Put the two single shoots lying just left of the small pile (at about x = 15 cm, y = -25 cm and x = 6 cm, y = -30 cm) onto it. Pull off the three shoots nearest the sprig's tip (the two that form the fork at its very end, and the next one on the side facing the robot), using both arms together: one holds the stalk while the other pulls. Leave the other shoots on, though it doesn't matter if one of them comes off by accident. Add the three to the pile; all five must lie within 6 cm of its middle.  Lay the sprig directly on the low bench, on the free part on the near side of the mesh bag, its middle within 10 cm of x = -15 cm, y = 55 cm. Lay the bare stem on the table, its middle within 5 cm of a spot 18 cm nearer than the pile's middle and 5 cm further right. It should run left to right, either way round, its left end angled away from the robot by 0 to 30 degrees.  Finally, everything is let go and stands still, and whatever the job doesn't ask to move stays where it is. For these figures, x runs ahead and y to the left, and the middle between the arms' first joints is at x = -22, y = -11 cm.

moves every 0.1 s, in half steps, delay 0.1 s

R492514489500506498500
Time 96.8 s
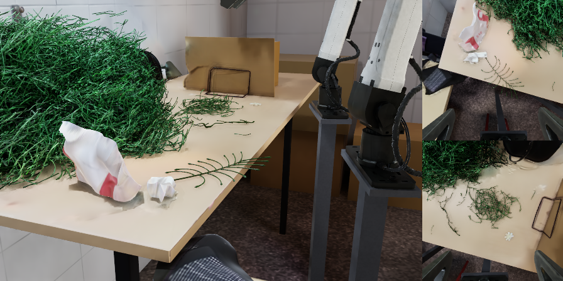C517 R516497564455589504512502599094 L507501429458591504507499600094

R485528480499514496500
R475548465499524492485
R468554460499534492485
R465556462499542494492
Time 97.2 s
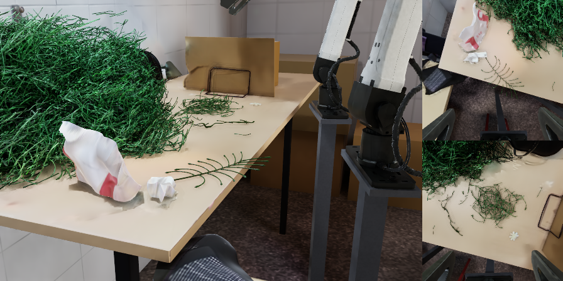C517 R514504558460592505516502599080 L507501429458591504507499600094

R459560467499546494489
R458564469499550494489
R458562469499550494494
R459562467499550494489
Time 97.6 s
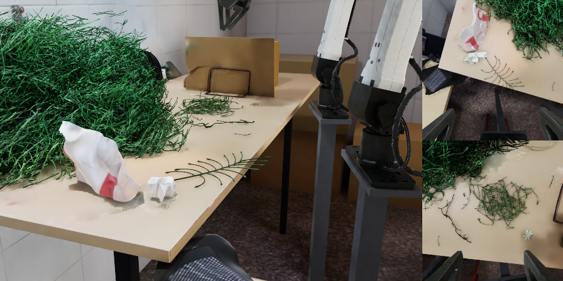C517 R508515550467594510532501595070 L507501429458591504507499600094

R461562465499550494489
R465562464499548494494
R467564464497548494489
R467568466497546494490
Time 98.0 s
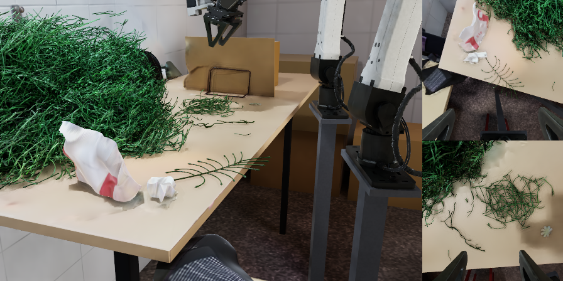C517 R502525543474595515549500587054 L507501429458591504507499600094

R469568466497546494495
R471572466499544494490
R473574465499542492490
R473572467499542494495
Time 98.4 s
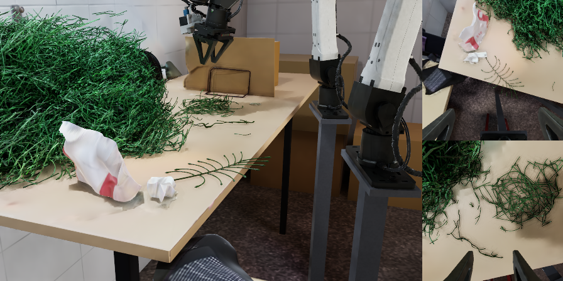C517 R497536536481597516565500576041 L507501429458591504507499600094

R476574473497540494494
R478576475497536496494
R483576476498534498500
R492586483499528496500
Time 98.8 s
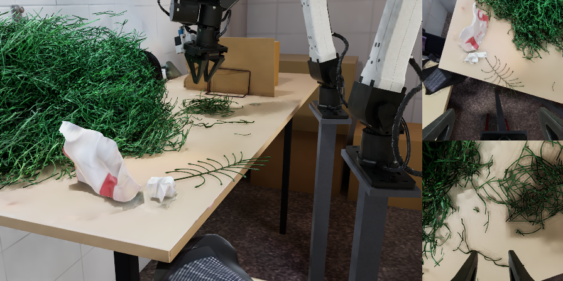C517 R492548532485597517576500565035 L507501429458591504507499600094

R503590492499524496500
R506584499499518496500
R504560499499514496500
R500550498500510498500
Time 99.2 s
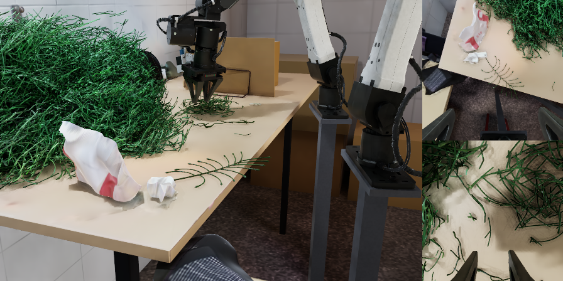C517 R493560532488598518581500558035 L507501429458591504507499600094

R502546500500508498500
R510544501501506496500
R512542502501504494500
R512538500501504494500
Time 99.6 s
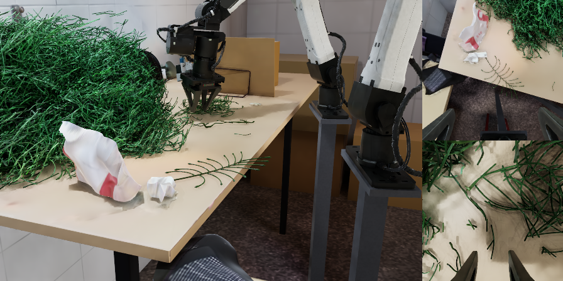C517 R492565531486598517582502557035 L507501429458591504507499600094

R512534502501504494500
R514528502503504492500
R514528502503502492500
R514530502503502492500
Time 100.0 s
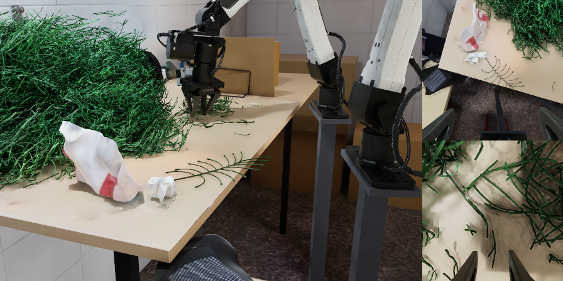C517 R491568531485597517583503556035 L507501429458591504507499600094

R517530504503502492500
R519528504503502492500
R519526504503502490500
R517522504503502492500
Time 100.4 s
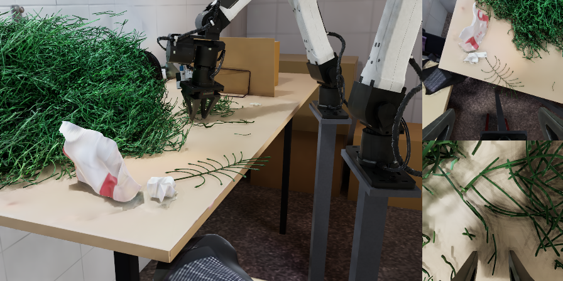C517 R491570531485597517583503556035 L507501429458591504507499600094

R519520504503502490500
R519520504503502490500
R519520504503502490500
R519520504503502490500
R519520504503502490500
R519520504503502490500
R519520504503502490500
R519520504503502490465
R519520504503502490465
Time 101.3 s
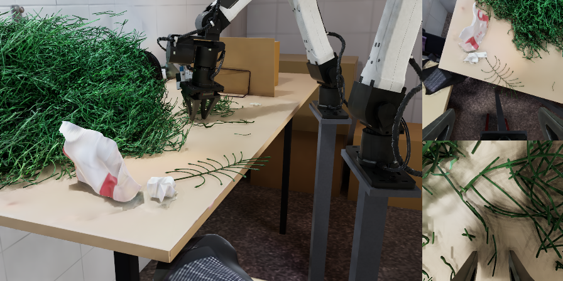C517 R491570531485597517583502556013 L507501429458591504507499600094

R518518502503502492488
R516518502501502492500
R516518502501502492500
R516518502501502492500
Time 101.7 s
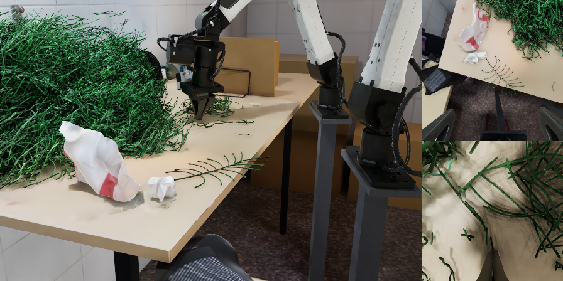C517 R491570531485597517583502556001 L507501429458591504507499600094

R516518502503502492500
R516518502503502492500
R516518502503502492500 L494516499500494500494
R516518502501502492500 L488534500500490498494
R516498502503498492500 L479560497499482496485
R516478502503494492500 L471570496500474498488
R517450504503486492500 L465574495498470502478
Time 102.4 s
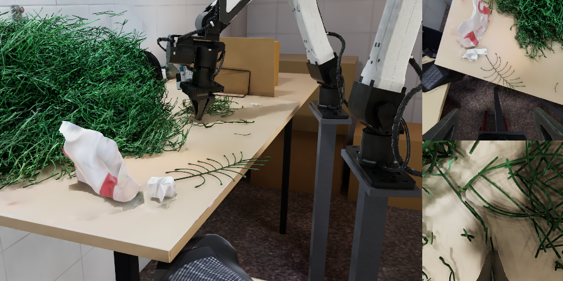C517 R491570531485597517583502556001 L506510429464593502501498600078

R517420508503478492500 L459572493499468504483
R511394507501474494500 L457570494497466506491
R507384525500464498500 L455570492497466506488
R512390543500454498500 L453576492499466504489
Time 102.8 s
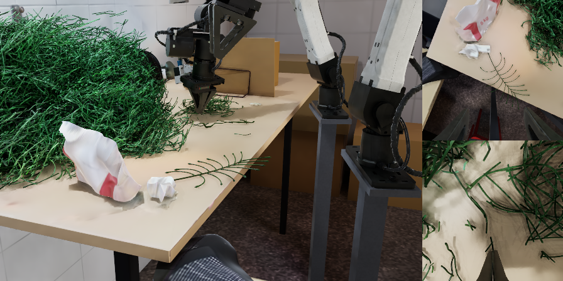C517 R491561531485598517576500565000 L502523429465594497488499599056

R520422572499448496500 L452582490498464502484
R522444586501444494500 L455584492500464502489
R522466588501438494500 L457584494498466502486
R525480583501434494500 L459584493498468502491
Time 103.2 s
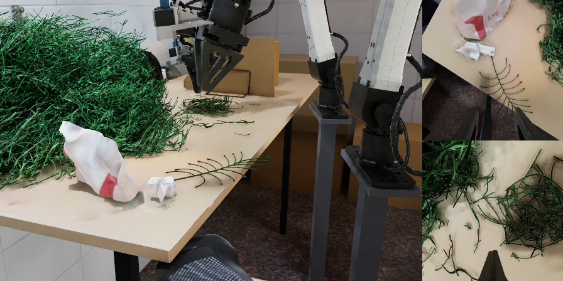C517 R491553544483598514560500580000 L497537428469595492473500596037

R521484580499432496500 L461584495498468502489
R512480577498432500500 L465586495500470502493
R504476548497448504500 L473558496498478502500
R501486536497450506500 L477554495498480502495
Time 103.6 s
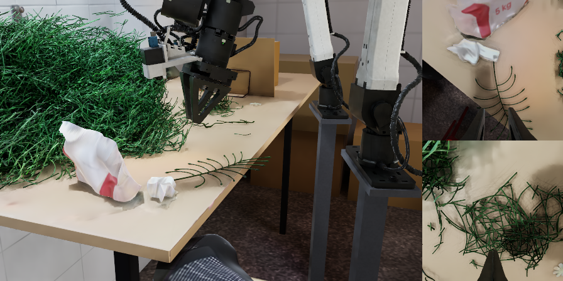C517 R494554559485598510538497592000 L493550427473596489461500592026

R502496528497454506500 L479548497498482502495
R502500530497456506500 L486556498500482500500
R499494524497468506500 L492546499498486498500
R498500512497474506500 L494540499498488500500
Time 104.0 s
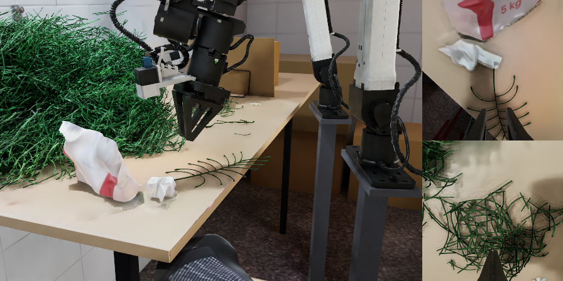C517 R495556564483598506521498598000 L490557427474596487455499589022

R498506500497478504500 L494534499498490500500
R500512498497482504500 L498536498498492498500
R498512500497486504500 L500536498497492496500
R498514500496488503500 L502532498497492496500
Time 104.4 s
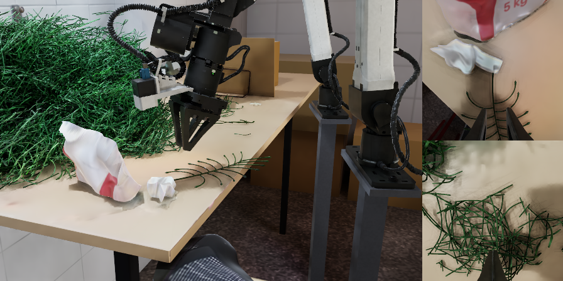C517 R494558564482598505512498599000 L489560427473595487452499588022

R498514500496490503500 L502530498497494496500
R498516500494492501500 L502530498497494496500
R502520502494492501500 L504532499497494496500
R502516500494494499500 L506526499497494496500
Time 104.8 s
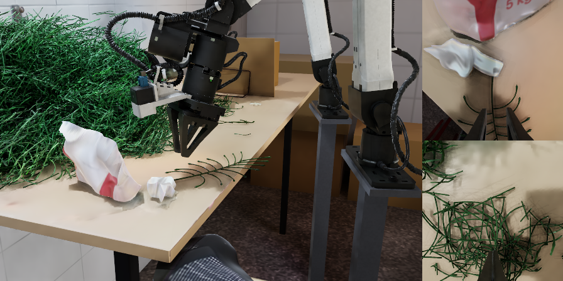C517 R494560565480598504509498600000 L488563427473595487450498587022

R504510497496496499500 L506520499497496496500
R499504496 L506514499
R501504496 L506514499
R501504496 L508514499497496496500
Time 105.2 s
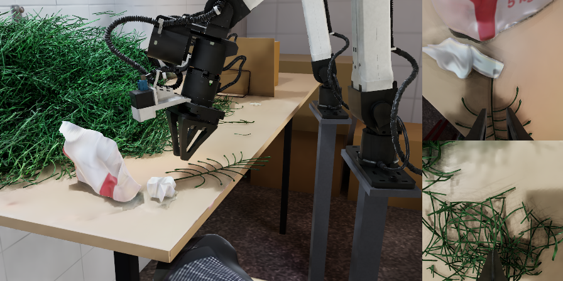C517 R494560565480598504508498600000 L488564427473595487450498587022

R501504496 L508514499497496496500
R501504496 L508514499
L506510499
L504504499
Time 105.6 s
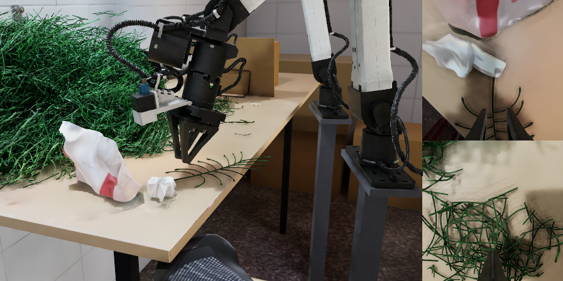C517 R494561564481598502507499600000 L489565427475596485449500586022

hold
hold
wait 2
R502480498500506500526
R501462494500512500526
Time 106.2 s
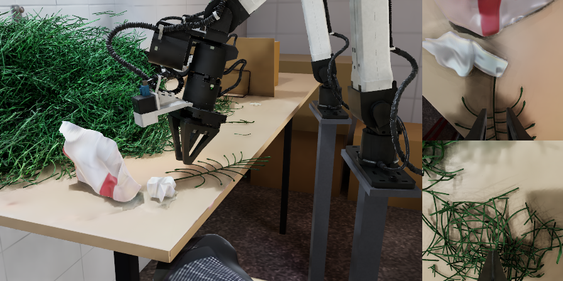C517 R494561564481598502507500600009 L489566427475596485448500586022

R499444476500528500517
R494426458500542502500
R492430441503554504500
R497438430505560505500
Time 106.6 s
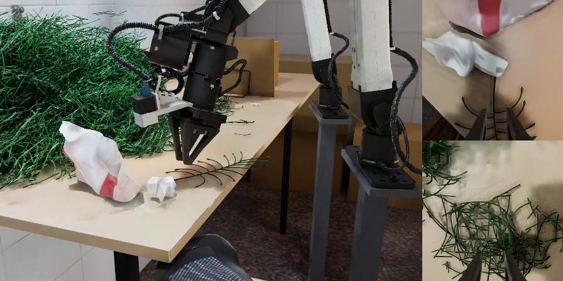C517 R493557559483598501520502598026 L489566427475596485448500586022

R501450429507566505500
R499454434509568505500
R495456434509570507500
R493462436509572507500
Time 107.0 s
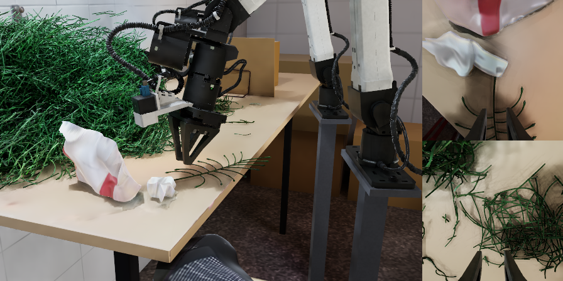C517 R493554545484599506544502590026 L489566427475596485448500586022

R497476436509572505500
R500488437508572501500
R503508445510572499500
R503518449510572499500
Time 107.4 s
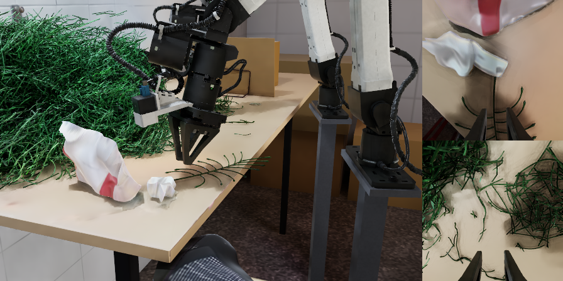C517 R492554533486599510568502573026 L489566427475596485448500586022

R504536473510562501500
R503542494510550503500
R501536508511536505500
R499538510511526505500
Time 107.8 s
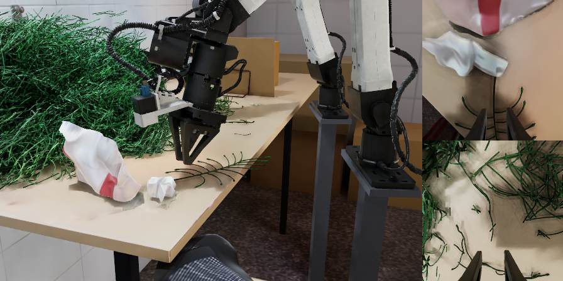C517 R493561528492599513584500554026 L489566427475596485448500586022

R497536510511516505500
R497532508511512505500
R497520508511508505500
R497516508511506505500
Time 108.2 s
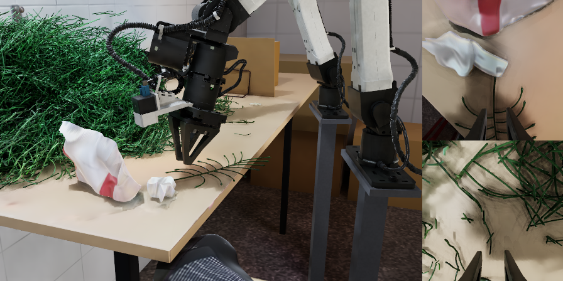C517 R493566529492599514587500549026 L489566427475596485448500586022

R497514508511504505500
R501518510512504502500
R501516510512502502500
R501516510512502502500
